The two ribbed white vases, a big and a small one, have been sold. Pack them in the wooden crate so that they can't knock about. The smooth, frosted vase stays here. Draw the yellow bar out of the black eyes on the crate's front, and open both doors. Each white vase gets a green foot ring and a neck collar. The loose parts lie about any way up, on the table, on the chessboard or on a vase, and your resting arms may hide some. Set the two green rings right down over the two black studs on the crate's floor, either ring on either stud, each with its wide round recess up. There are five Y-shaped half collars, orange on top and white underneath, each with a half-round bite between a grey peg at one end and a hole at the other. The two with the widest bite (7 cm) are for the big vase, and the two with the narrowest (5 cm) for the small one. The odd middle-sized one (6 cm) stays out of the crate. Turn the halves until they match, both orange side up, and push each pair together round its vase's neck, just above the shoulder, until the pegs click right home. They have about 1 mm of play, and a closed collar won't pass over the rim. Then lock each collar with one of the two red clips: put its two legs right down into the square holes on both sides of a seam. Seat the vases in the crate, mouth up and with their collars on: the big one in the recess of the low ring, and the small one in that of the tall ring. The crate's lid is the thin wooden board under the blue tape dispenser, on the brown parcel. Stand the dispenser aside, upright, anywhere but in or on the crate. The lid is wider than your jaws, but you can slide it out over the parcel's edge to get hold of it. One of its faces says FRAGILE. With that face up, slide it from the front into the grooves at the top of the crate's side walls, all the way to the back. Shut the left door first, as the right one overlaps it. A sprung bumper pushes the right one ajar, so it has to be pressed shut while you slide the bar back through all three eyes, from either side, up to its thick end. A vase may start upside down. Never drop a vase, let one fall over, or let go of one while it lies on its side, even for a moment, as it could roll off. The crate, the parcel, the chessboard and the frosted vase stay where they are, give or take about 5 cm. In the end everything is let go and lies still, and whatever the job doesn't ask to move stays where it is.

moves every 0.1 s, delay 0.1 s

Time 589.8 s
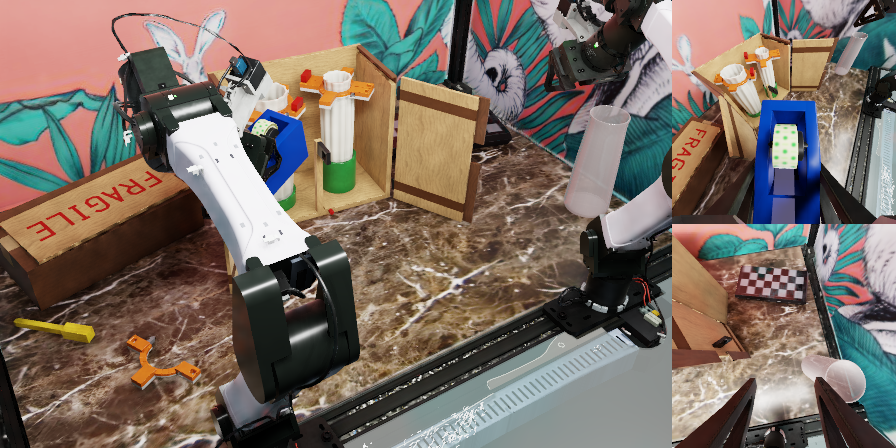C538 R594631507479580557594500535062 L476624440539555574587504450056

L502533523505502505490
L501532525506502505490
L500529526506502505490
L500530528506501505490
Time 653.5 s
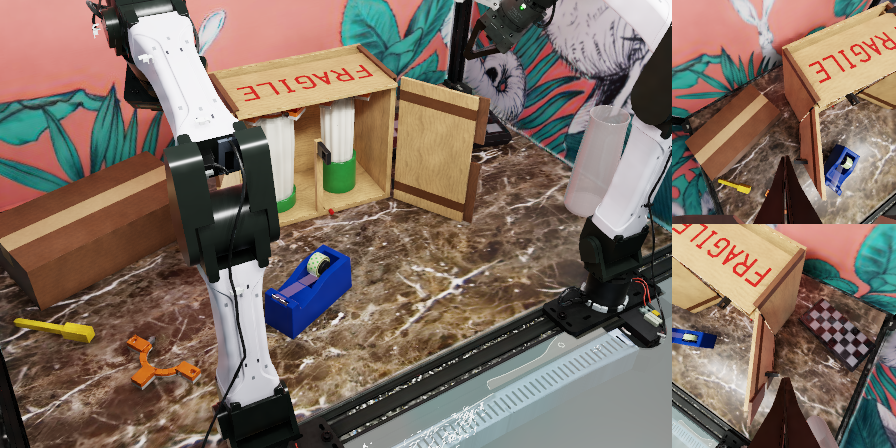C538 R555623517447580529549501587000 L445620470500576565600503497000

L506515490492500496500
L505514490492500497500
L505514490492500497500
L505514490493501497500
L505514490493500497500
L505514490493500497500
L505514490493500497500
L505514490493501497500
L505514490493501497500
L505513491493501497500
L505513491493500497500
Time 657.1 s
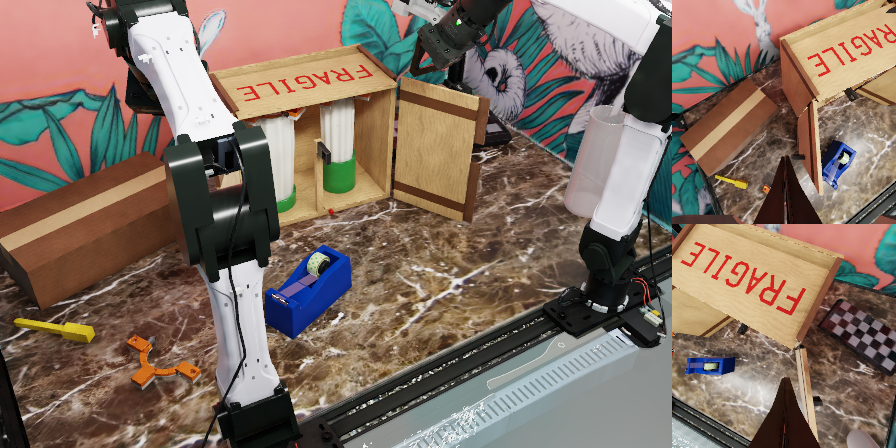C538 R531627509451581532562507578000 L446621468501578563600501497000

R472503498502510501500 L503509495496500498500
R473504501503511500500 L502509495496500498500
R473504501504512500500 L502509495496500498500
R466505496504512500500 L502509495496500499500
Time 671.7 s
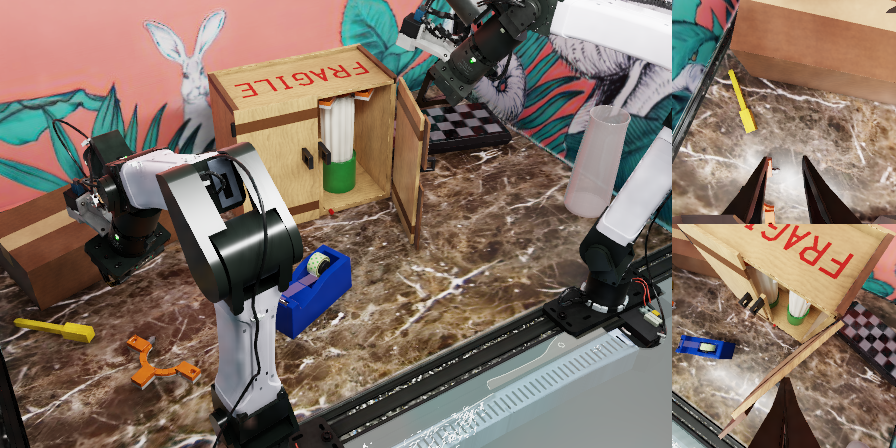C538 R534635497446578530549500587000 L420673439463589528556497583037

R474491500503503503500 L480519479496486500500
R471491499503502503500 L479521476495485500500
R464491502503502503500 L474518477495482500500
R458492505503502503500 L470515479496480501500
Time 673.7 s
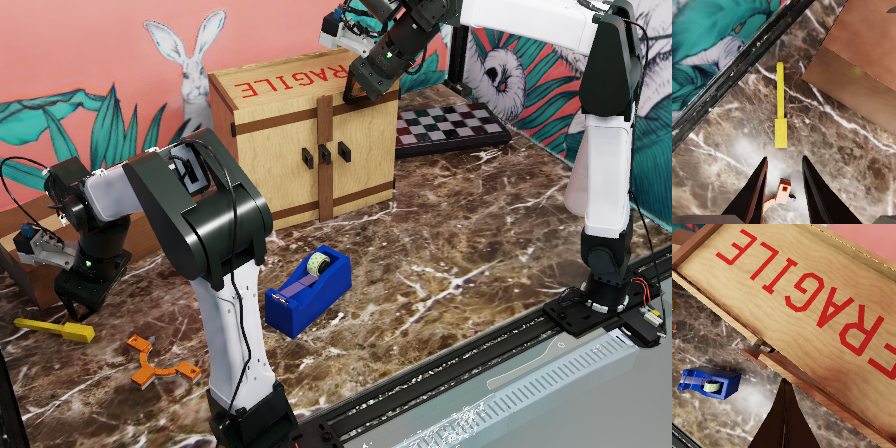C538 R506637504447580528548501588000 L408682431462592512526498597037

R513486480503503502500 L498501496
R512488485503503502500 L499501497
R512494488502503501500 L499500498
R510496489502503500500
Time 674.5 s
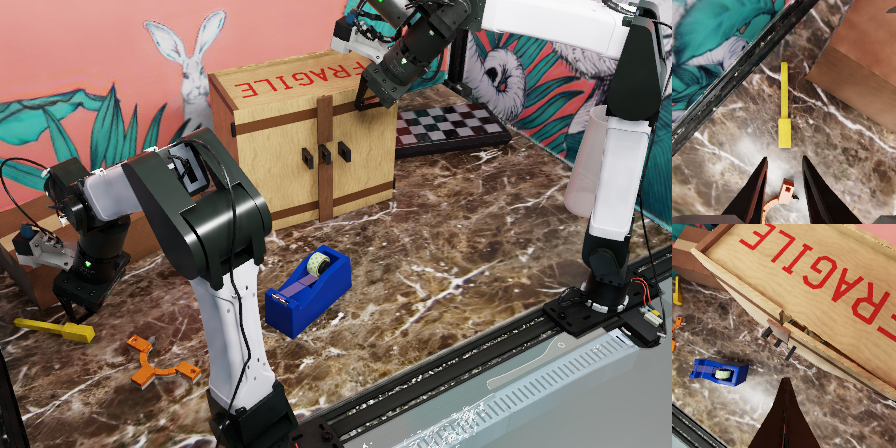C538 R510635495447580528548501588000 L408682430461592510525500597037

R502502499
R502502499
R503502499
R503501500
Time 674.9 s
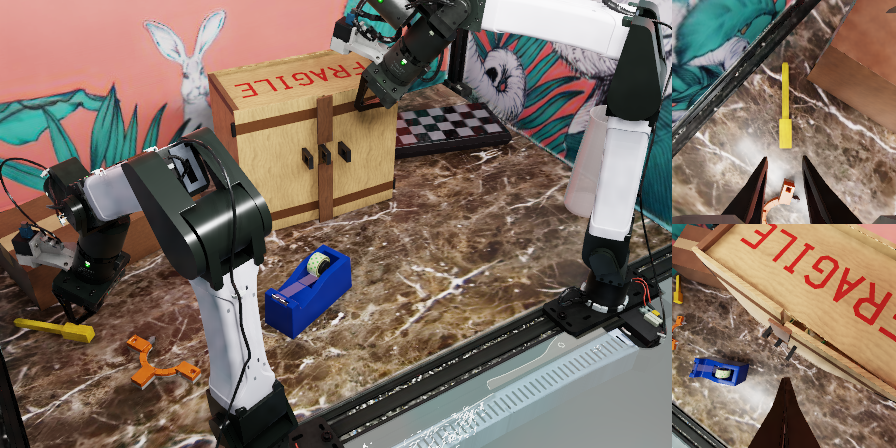C538 R510635495447580528547501588000 L407682429461592509525501597037

R503501500
R502501500
R502501500
R502501500
R502501500
R502501500
R502500500
R502498500
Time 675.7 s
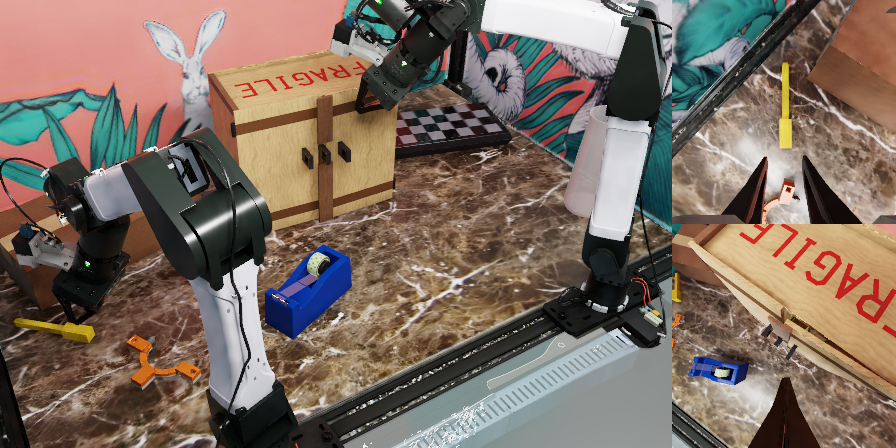C538 R510636495447580527547501588000 L407682429461592509525501597037

R501497500
R501496500
R501496500 L497508502502501501500
R501496500 L494517504503502502500
R501496500 L494524504502503502500
R501496500 L497531502500504500500
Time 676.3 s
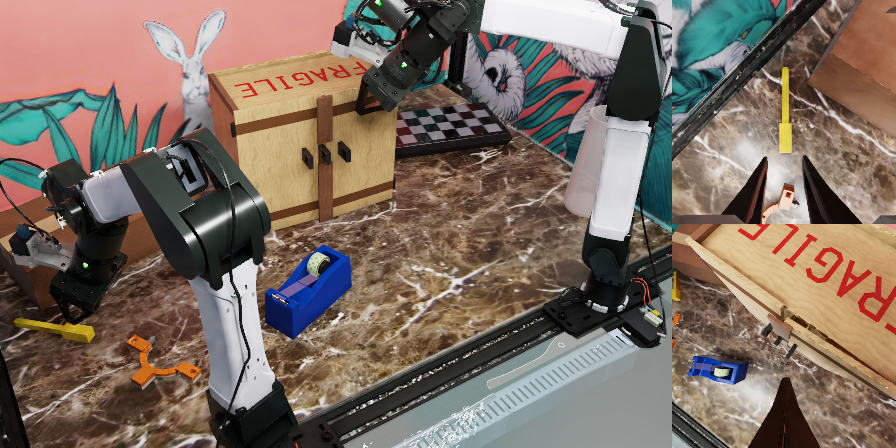C538 R510637495448581527547501588000 L406684430459591510524500597037

R501496500 L498528503500504499500
R501496500 L497522505501503500500
R501496500 L497519505502503500500
R501496500 L499519504502503499500
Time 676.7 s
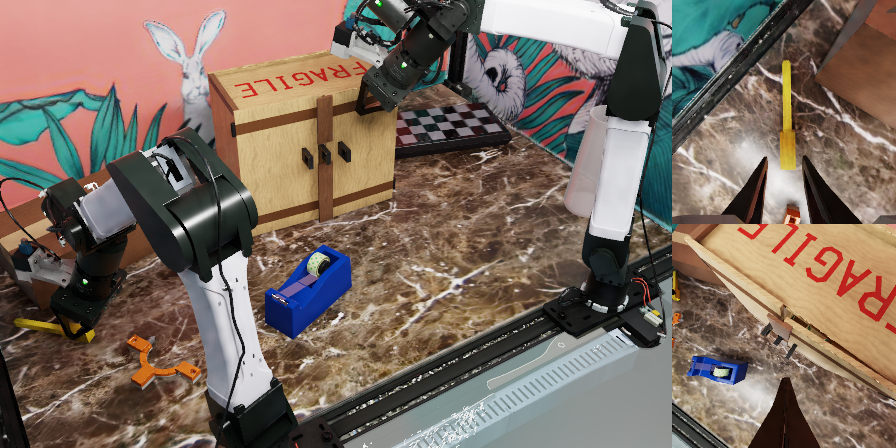C538 R510637495448581527547500588000 L404691430460591509526502597037

R500496500 L500518502501502498500
R499496500 L501516502501502498500
R499497500 L502513503502502498500
R499497500 L503512503502502499500
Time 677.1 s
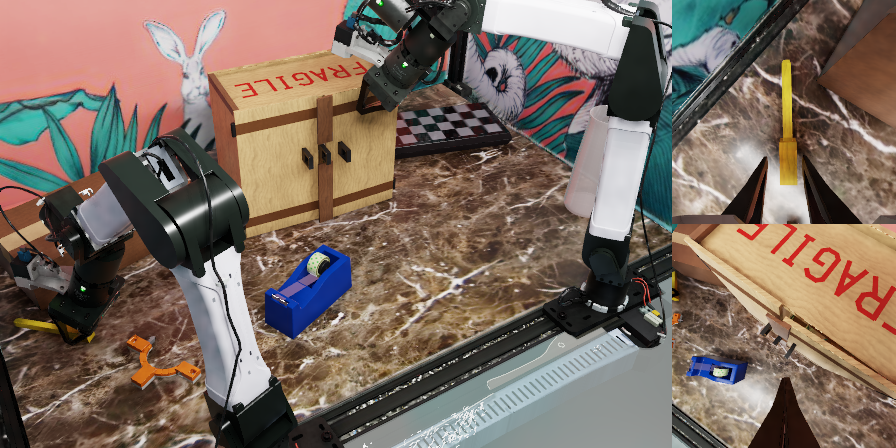C538 R510636495448581528547500588000 L403694430460591509526502596037

R499497500 L503512502502502498500
R499497500 L504514501501502498500
R499497500 L503509500500500498500
R499497500 L501504500500498498500
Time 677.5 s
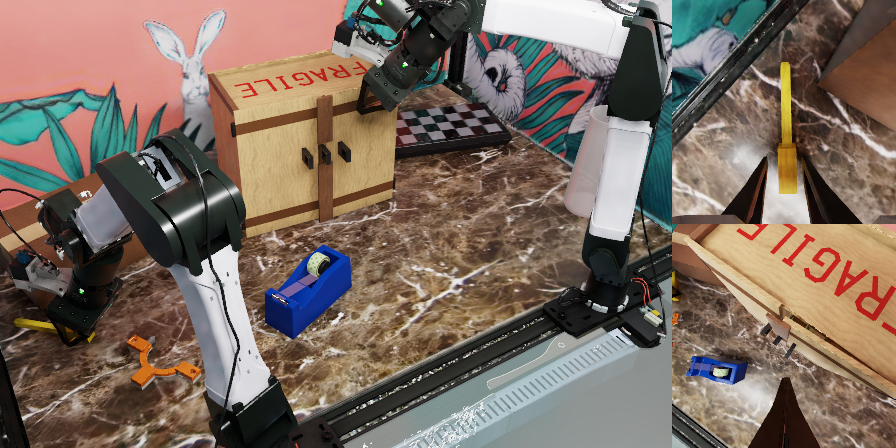C538 R510636495448581528547500588000 L402695430460591510526501596037

R499497500 L502503500
R499497499 L502502501
R500498499 L502503500
R500498499 L502503500
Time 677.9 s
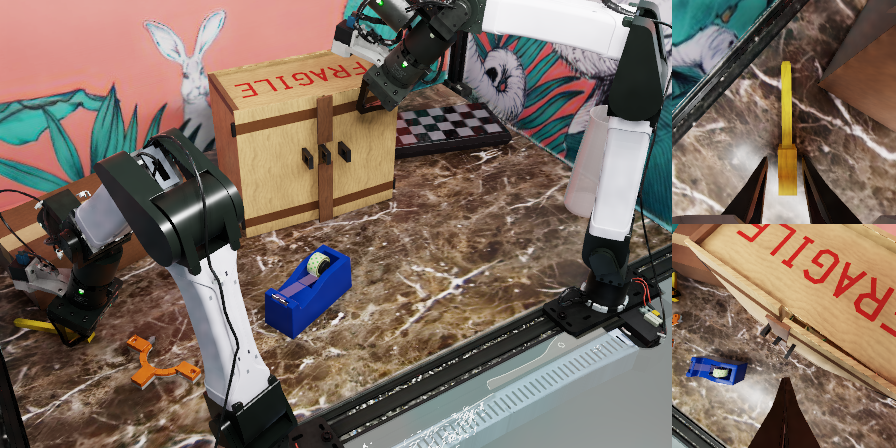C538 R510636495448580528547500588000 L402695430460591509525501597037

R500498499 L502503500
L502503500
L502503500
L502503500
L502503500
L502503500
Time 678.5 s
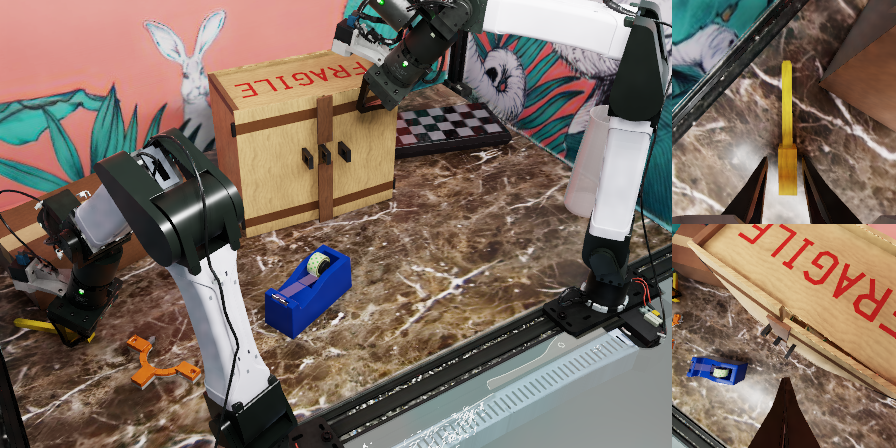C538 R510636495447580528547500588000 L402696430460591509525501597037

L501502500
hold
hold
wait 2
L502501500500500499471
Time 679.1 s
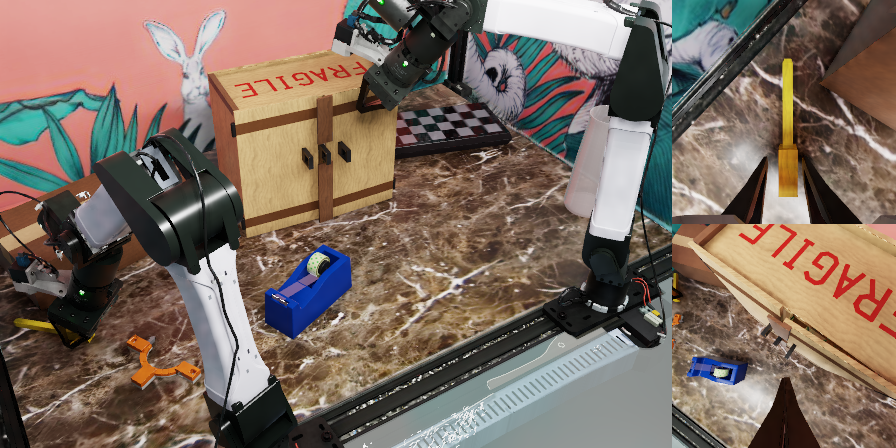C538 R510636495447580528547500588000 L402696430461591509525501597037

L503502499499500498471
L504494498499500499484
L505486497500501499492
L503474499501501500492
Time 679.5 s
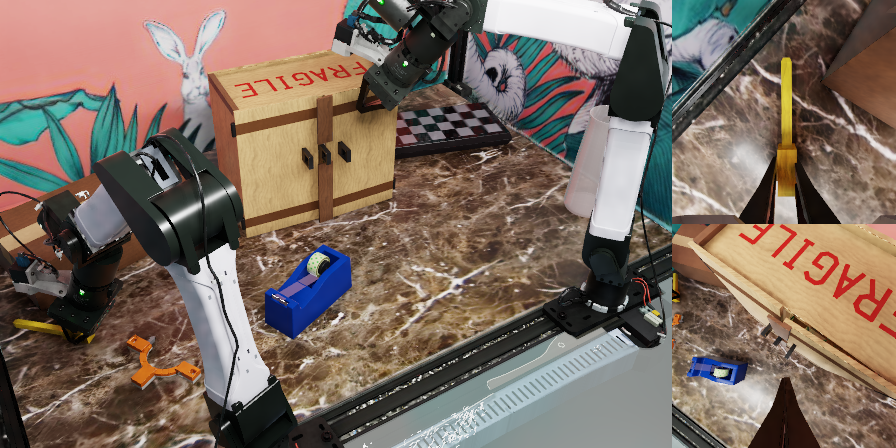C538 R510636495447580528547500588000 L402696430461592508524502597017

L501461500502501501492
L498456504504501503490
L496457506505501504490
L499475502503501502490
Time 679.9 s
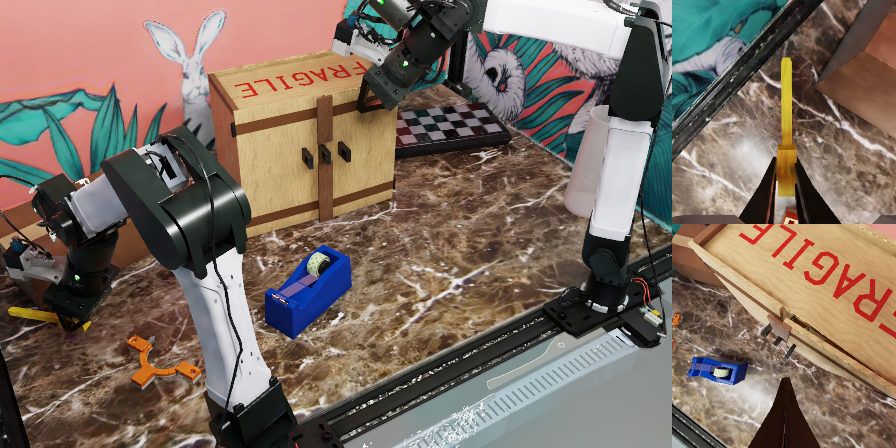C538 R510636495447580528547500588000 L401686431460591510524501597017

L502490500500501500490
L504499499499501499490
L502500500
hold
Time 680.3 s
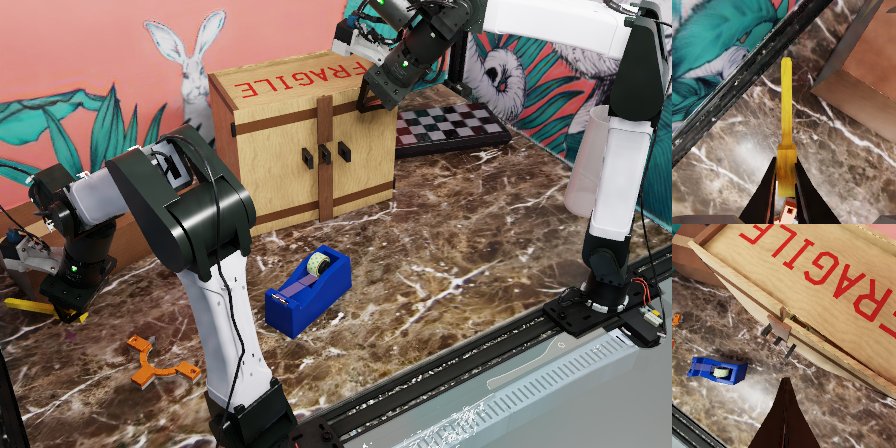C538 R510636495447580528547500588000 L402685430461592509524501597017

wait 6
L502495500501505501490
L504491500502509503490
L505486499503513505490
L506482498504514506490
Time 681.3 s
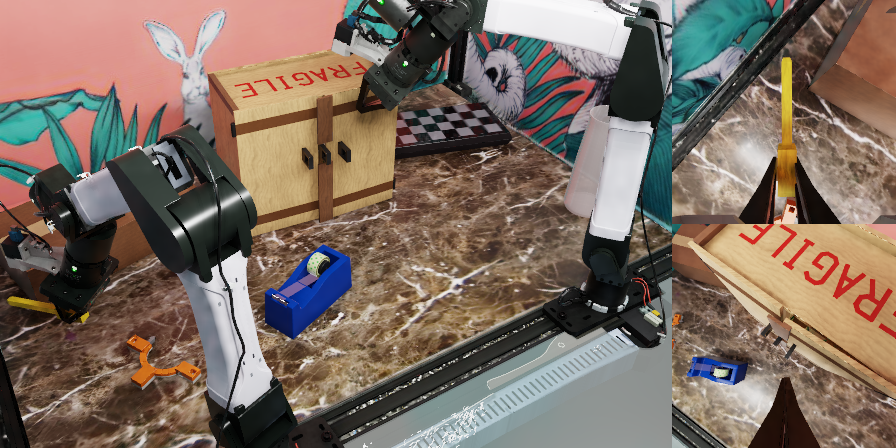C538 R510636495447580528547500588000 L403685430461591510529501596017

L506475496504518510490
L507470494504521512490
L508469494503523514490
L507468497503524516490
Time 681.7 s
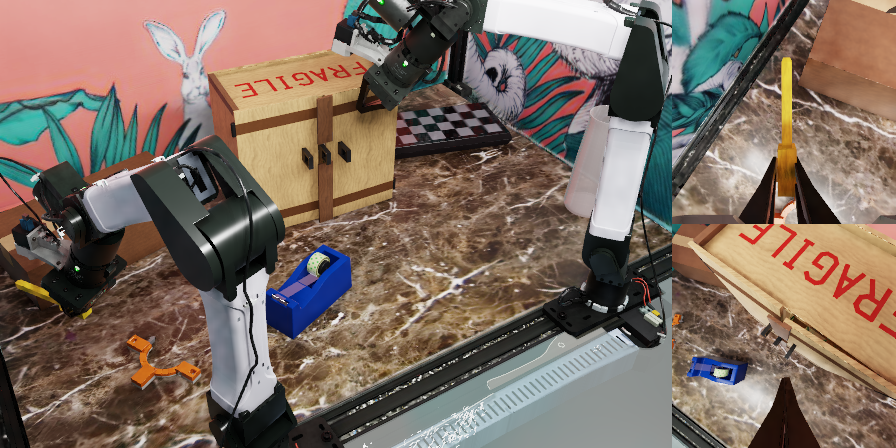C538 R510636495447580528547500588000 L406678428456588520544502590017

L506471502502525517490
L506475505501525517490
L505476509501525518490
L506477512501525518490
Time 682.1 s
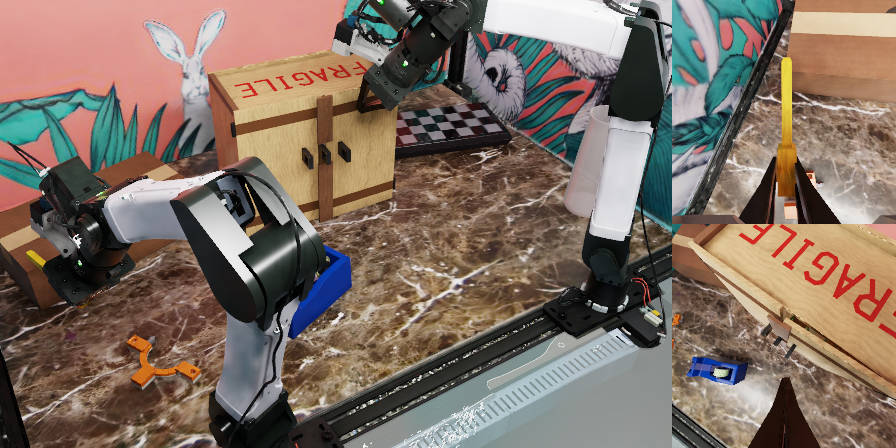C538 R510636495447580528547500588000 L409670427450581531562509578017

L505480513501522516490
L504482514502519514490
L504485514502517513490
L505487513502516512490
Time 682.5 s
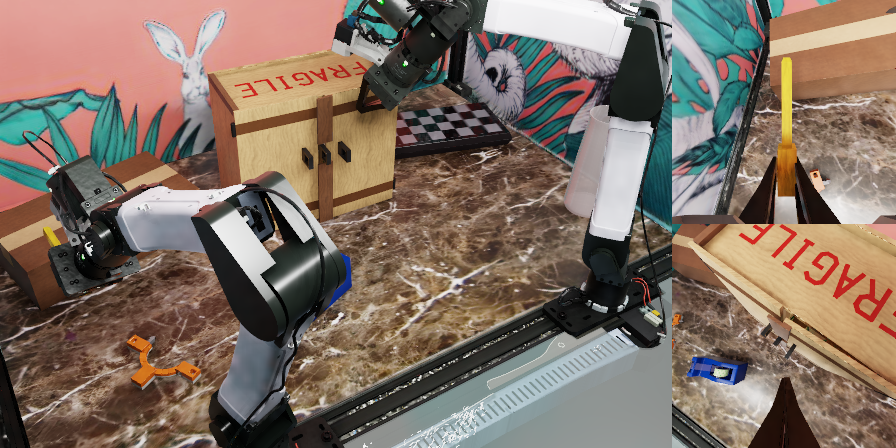C538 R510636495447580528547500588000 L410666428447574540574519564017

L507485515503518515490
L509482518503521517490
L510481520503523520490
L510480522503524521490
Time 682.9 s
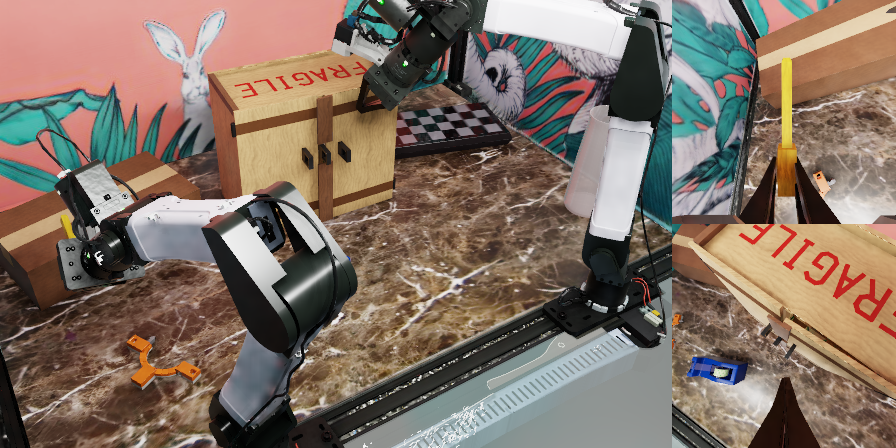C538 R510636495447580528547500588000 L412665431446569548581528551017

L511481523503524522490
L512482524504524522490
L513482525504524523490
L513482525505524523490
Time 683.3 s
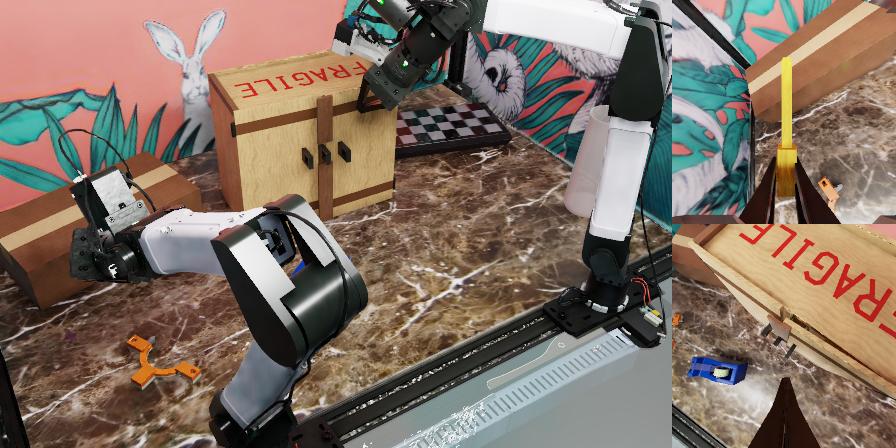C538 R510636495447580528547500588000 L415663435447561559584542533017

L515482526505524524490
L516481526506523525490
L518485527506523524490
L518489527505523523490
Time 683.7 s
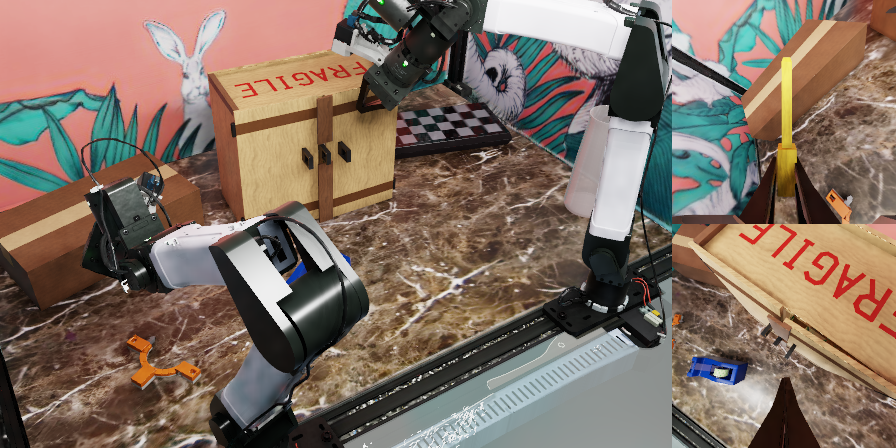C538 R510636495447580528547500588000 L420663441451551571580559513017

L519488527506522524490
L520488527506522524490
L523487527507522525490
L523485527509521525490
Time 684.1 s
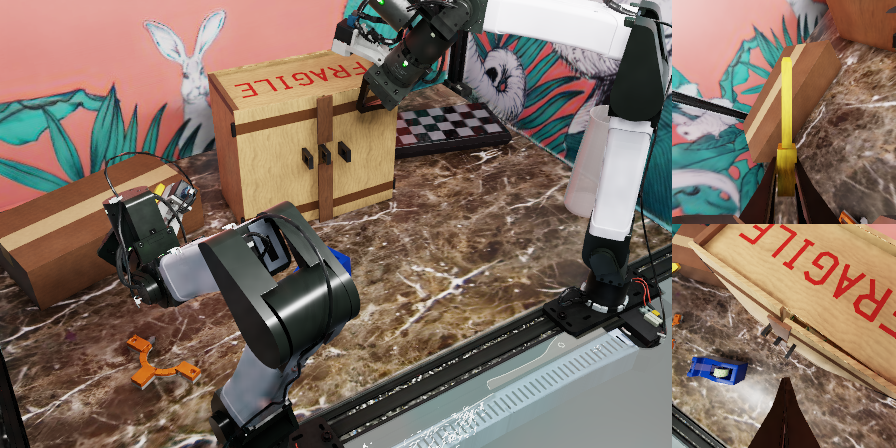C538 R510636495447580528547500588000 L426664448458542581568573498017

R497495503502503504500 L521484524509518522490
R495491505505507507500 L518484521509515519490
R494488508507510510500 L516482518509513517490
R494486510508511512500 L516484516508512516490
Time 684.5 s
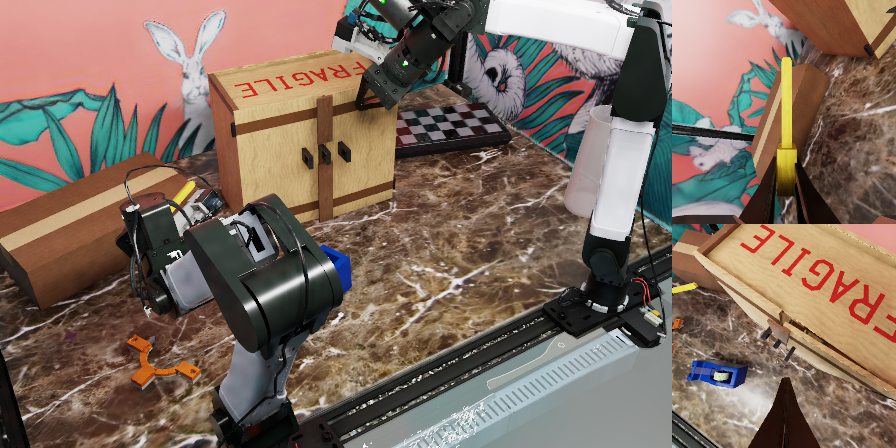C538 R509634495445576533550499587000 L431663454464532588554584492017

R493490509510514514500 L522487519508514517490
R493494508511516516500 L527488523509516520490
R491496505512517517500 L531489526510518522490
R490495506513518519500 L532488527511518523490
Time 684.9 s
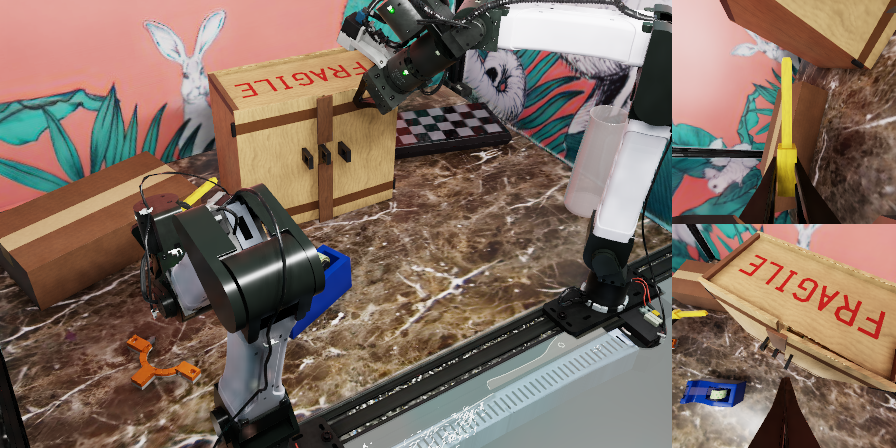C538 R508634494441566546559497581000 L438664460473525593540591487017

R489492507514519520500 L532478531513517524490
R489491507514519521500 L532471534516516524490
R492488509510515517500 L523469526515512519490
R491494510510515515500 L520470526515511517490
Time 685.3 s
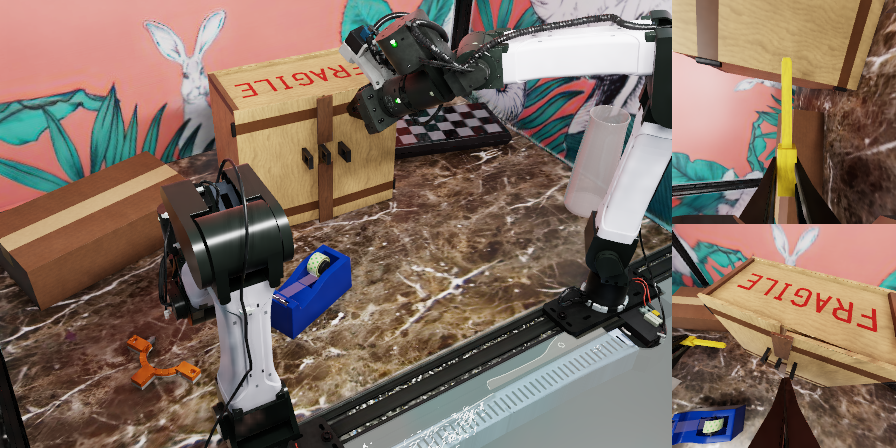C538 R506636493439553559568497573000 L446665468484518597523596486017

R491499510510515513500 L520472524514510515490
R492506506509513509500 L521479522511509513490
R493510504508512508500 L521482519510509511490
R494510505508511507500 L517482516510507510490
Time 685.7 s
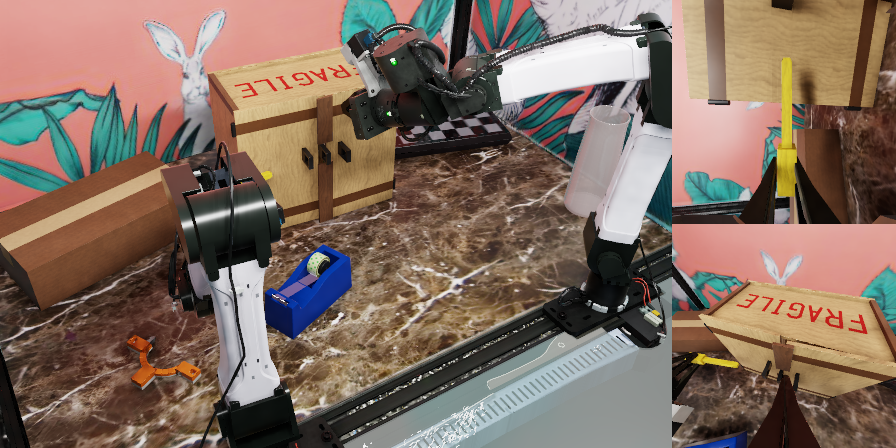C538 R503635493440540569575498566000 L451663475491510599510599491017

R496510504507511507500 L515483515509507509490
R496508504506509506500 L514484512508506507490
R498507505505508504500 L512485510507505505490
R499508505503506503500 L511488510506505503490
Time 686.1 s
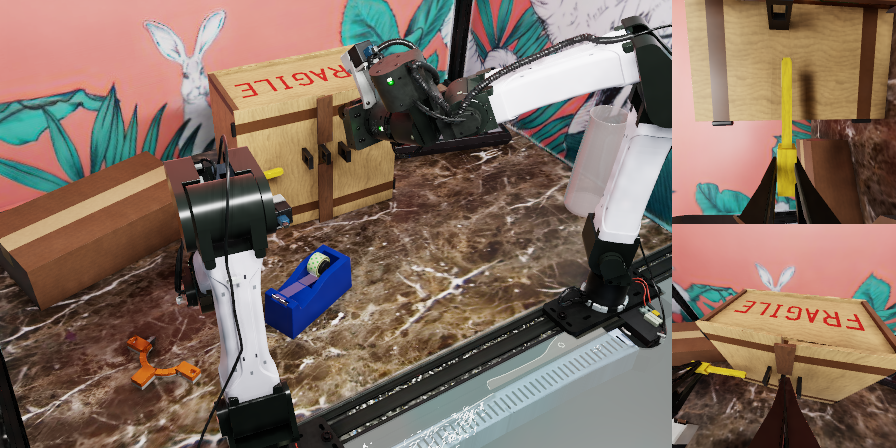C538 R502636493443531576580499561000 L455661479495506600502600494017

R499510503503505501500 L510491510505504502490
R498512502502504500500 L509492510505504502490
R498514501502503499500 L508492508505504501490
R498513502501503498500 L506492506504503501490
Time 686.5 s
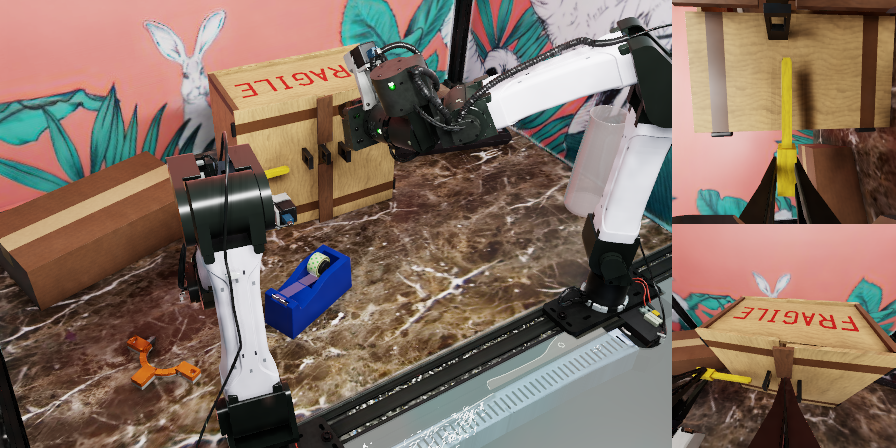C538 R502635493444527578581501558000 L457662481497505600501600495017

R499513503501502497500 L504492504504502501490
R499512503501502497500 L504491503504502501490
R498512503500502497500 L504491502504502501490
R499513503500502497500 L504491502504502500490
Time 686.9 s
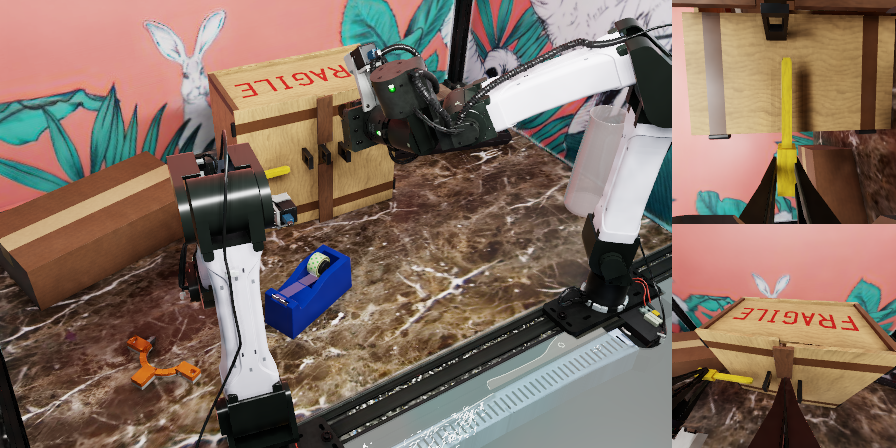C538 R502635493444526579582502557000 L457662482497505600501600495017

R499513502500502497500 L504491502504502500490
R499513502500502497500 L504491502504502500490
R499513503500502496500 L504491502504502500490
R498513502500501497500 L504491502504502500490
R498513502500501497500 L504492502503502500490
R498513502500501497500 L503494502503502500490
R498513502500501496500 L502497501
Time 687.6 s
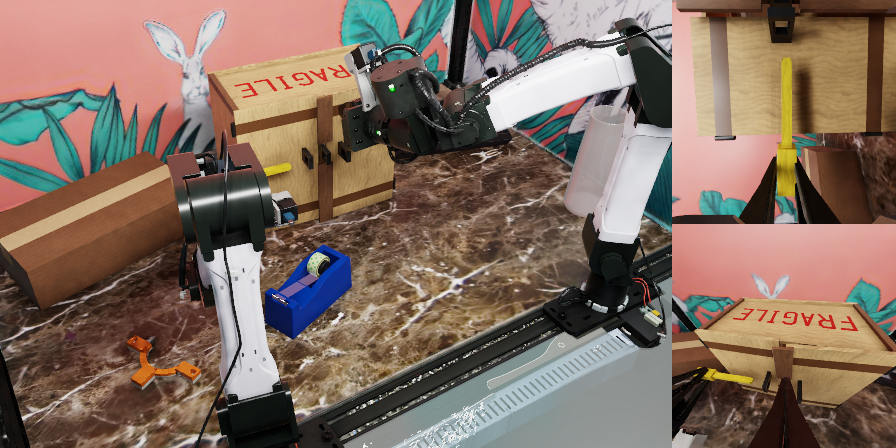C538 R502635493444526579582502557000 L457661482498503600500600497017

R498514502500501496500 L501498501
R499512502500501497500
R500510502500501497500
R500509502
